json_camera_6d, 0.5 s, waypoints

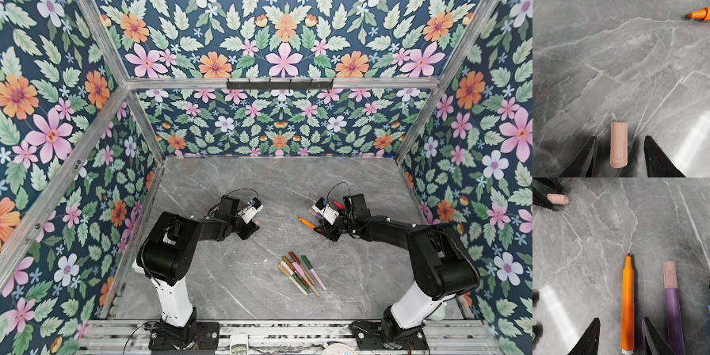R 201 182 949, -58 17 80, 60 -57 56, 42. L -51 183 991, 53 14 84, 65 57 -51, 42. Camera 903, -1 -64 -77
{"right": {"position": [0.201, 0.182, 0.949], "rotation": [-0.551, -0.804, -0.224, 0.602, -0.569, 0.561], "gripper": 0.042}, "left": {"position": [-0.051, 0.183, 0.991], "rotation": [0.543, -0.813, -0.211, 0.651, 0.566, -0.506], "gripper": 0.042}}

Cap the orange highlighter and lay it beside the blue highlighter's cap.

{"right": {"position": [0.199, 0.199, 0.985], "rotation": [-0.561, -0.789, -0.251, 0.614, -0.600, 0.512], "gripper": 0.042}, "left": {"position": [-0.049, 0.186, 0.998], "rotation": [0.539, -0.811, -0.229, 0.652, 0.573, -0.496], "gripper": 0.042}}
